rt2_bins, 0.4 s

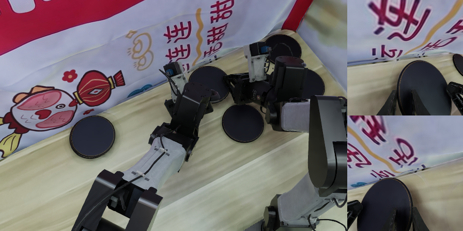R 368 -330 57, 84 20 -51, -4 -90 -42, 21. L 389 -228 59, 68 -51 -53, -31 -85 42, 22. Camera 54 5 817, 35 -19 -92, -47 -88 0

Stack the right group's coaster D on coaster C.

0 128 163 126 130 132 135 198 129 162 123 130 131 132 195
